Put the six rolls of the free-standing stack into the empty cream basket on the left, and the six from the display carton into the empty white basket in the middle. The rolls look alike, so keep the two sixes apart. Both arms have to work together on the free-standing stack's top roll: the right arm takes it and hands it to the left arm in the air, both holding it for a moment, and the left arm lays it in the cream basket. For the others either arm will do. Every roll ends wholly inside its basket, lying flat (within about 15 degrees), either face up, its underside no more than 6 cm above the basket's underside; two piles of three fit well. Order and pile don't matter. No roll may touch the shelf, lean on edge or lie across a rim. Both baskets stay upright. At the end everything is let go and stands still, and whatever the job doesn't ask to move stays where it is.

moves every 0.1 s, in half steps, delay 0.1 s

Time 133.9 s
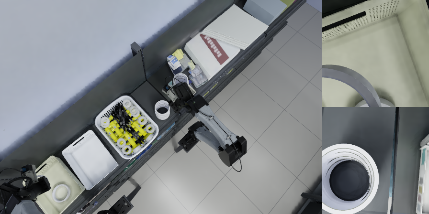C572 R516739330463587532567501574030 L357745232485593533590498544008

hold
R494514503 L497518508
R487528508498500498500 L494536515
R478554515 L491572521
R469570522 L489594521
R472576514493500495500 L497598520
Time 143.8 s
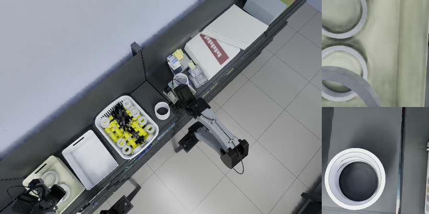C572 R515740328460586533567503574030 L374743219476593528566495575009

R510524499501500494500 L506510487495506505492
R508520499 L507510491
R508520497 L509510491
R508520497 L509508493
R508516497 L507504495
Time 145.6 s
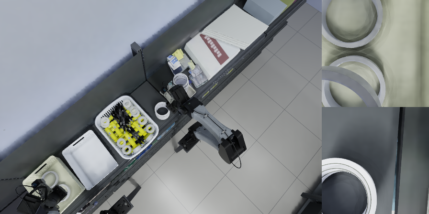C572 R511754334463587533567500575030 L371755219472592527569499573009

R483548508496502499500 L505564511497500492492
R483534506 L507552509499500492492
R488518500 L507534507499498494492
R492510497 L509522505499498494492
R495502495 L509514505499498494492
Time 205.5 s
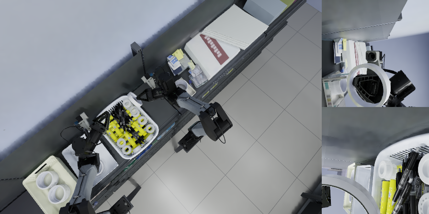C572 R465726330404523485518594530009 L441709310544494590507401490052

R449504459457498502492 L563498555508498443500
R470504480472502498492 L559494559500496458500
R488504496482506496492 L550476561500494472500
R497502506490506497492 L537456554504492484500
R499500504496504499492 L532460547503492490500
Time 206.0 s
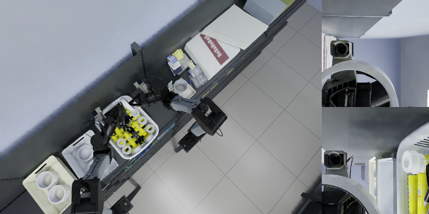C572 R459726324404519479516598513009 L453710320542482589486402487052

L520476531501494492500
L511484520501496494500
L504488513499496494500
L505486511
L507484509
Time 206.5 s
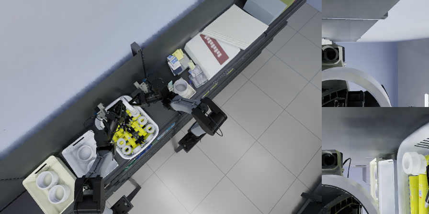C572 R459726324404519480516598512009 L454709323540482590485402487052

L509482509
L507486507
L503492505
hold
hold
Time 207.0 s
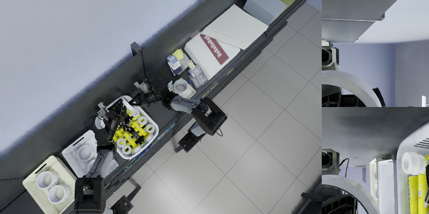C572 R459726324404519480516598512009 L455707324538480590483402486052

hold
hold
L502500500500502500460
L502500500500502500460
L502502498500502500469
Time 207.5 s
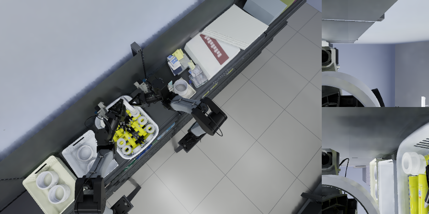C572 R459726324404518480516598512009 L455707324538481590482402487013

L500500498502502502487
L502500498502500502489
L500500498502500502490
L500498498502500502490
R500500500498500498528
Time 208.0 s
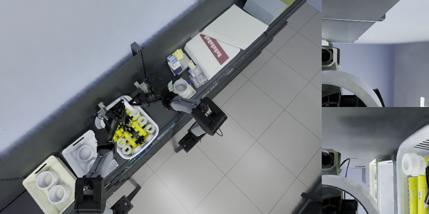C572 R459726325404518480516598513009 L455707324538481590482403487011

R500500500498500498528
R516494512498500500519 L484504486502498502491
R531488526 L471508474502498502491
R555486538506500497500 L457522446488500513491
R573482542515500492500 L442532421475500523491
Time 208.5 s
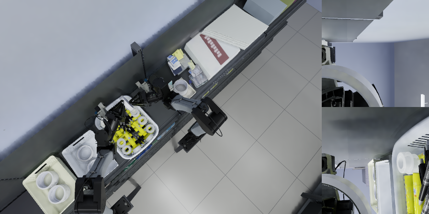C572 R463730327405524481523597505035 L453711322539484591484402489009

R571470540529496492500 L446510408471502536491
R563456541543494496500 L463486404476508545491
R563456543553492493500 L474486408477512551491
R570462546556492490500 L476502410477512553491
R585468554563494480500 L472514411474512555491
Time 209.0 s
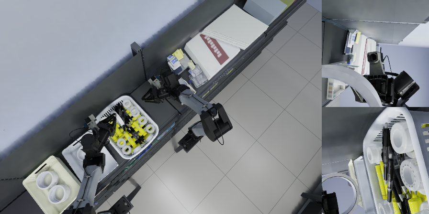C572 R480732332411542483542591507035 L444719305539524589509403523009

R600476562568494473500 L468510413476510557491
R616482568576496464500 L463500418477512561491
R625488574579494456500 L456492423479510564491
R632494571576494450500 L448496424479508568491
R636496569572494443500 L440508423475506567491
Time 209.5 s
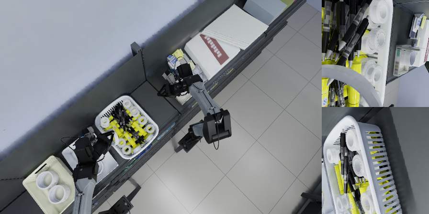C572 R504732341425566500564572527035 L440729285533563571541423549009

R641500564567494441500 L434516420472504569491
R643500562563496436500 L433520418468504568491
R641502560557498435500 L429524414466504568491
R640504556554500433500 L427526413464504568491
R631516558549500438500 L428528407464504568491
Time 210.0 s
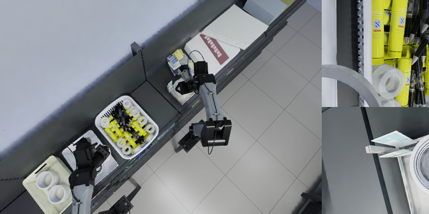C572 R530735352454584528584531544035 L430738267507588547567461563009

R624532553540502441500 L429534401460504567491
R584550534520500458500 L436534406468502554491
R549554523508498475500 L443534413474498541491
R524536513502498486500 L460520438486498526491
R516524504497498492500 L475508458492496515491
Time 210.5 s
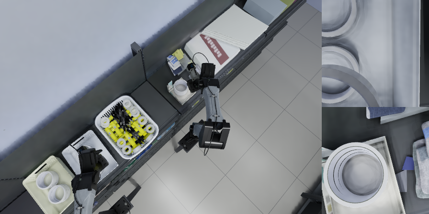C572 R544743360474586544589503546035 L421744253482593531577494564009

R512508500 L484504472495496509491
R510504501 L487506476495496505491
R510504501 L489506476495496505491
R510504501 L489506476495494503491
R508502501 L491506481497494504491
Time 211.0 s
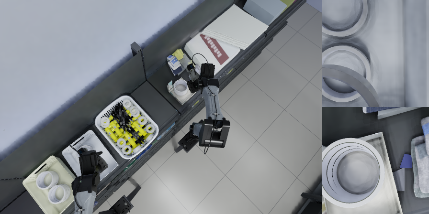C572 R545744360476587543588502547035 L419744251479593529577498564009

R504502501 L493504489
L497502494
hold
hold
hold
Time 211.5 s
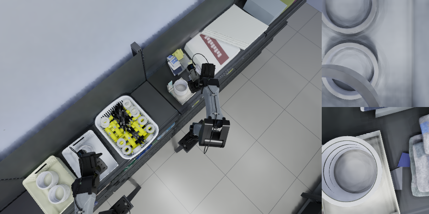C572 R545744360476587543588501547035 L418744249477593529576499565009

hold
R495514509 L497516506
R488528516498502502500 L490530513
R478554527494502501500 L487558520
R469572536494502501500 L485584522
R469572532494502503500 L490592513492504497491
R475568523492504503500 L495584505492506497491
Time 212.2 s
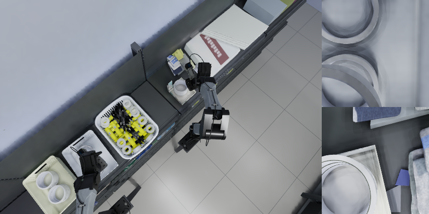C572 R542754368477587544588500547035 L415756252475592529574498568009

R480548515496504501500 L501562506496506497491
R482536514 L503548506496506497491
R487520504 L505530507496506497491
R492510499 L505518507496506497491
R492504497 L505510507498506498491
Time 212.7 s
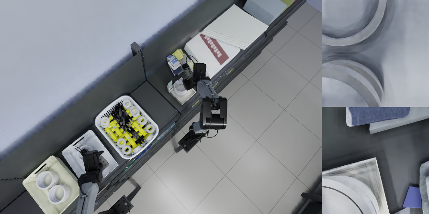C572 R541761372477587543589500546035 L415764252475593528574499567009

R490504497 L505508507500506498491
R490502497 L505508507500506498491
R490502497 L505508507500506498491
R494502497 L505508505498506498491
R496502497 L506506503
L504504503
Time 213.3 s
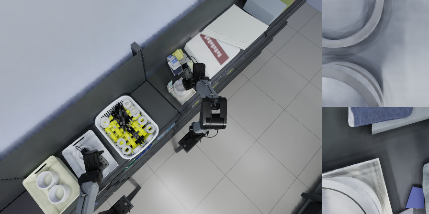C572 R540761371477587543589501546035 L415765253476593528575500566009

L502500502
hold
hold
hold
hold
R500500500500498500465 L500500500500500500527
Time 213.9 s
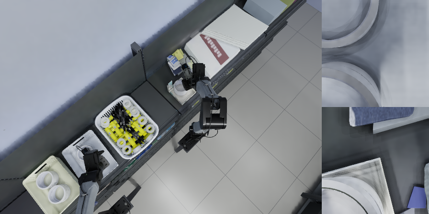C572 R540761371477587543589501546035 L415765253477593528576499565009

R500500500502498500465 L500500500500500500527
R500500500500498500488 L497476510504500501519
R500500500500500500492 L495454520510500501500
R505482509508500501492 L500412528515500496500
R509464519514500500492 L506374541521500491500
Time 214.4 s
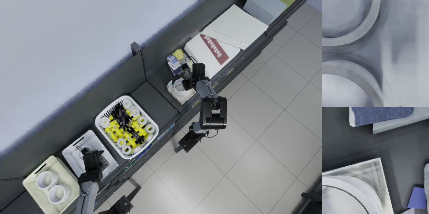C572 R540761371477587543589501546009 L415763252478594526576499565035

R516432512514500500492 L519360565537498479500
R521400507516498500492 L532372577545498464500
R505370491504494517492 L546394579547498452500
R483352479493490533492 L556406580548498446500
R431374462483488550492 L561410583548498442500
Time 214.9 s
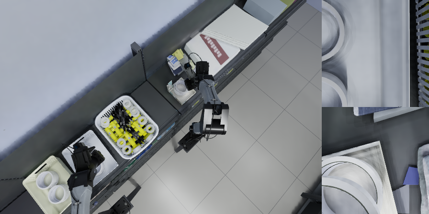C572 R542749364473590534589510545009 L420743265495588547572471563035

R385396452482486560492 L561410587551498440500
R353422439475488567492 L559416585549498440500
R334432431468490570492 L561422583545500438500
R328436430466494572492 L560432579543500437500
R327442424460496573492 L558440575539502435500
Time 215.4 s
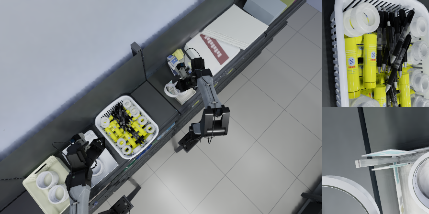C572 R516739352441580511574549547009 L428728284519563575556430544035

R330448418456498573492 L560454565535502434517
R333452410448496572492 L563468559529504433517
R353452411445496563492 L561478553525504435508
R373454412440496554492 L562480549521508436500
R396458419441496544492 L558486546519508438500
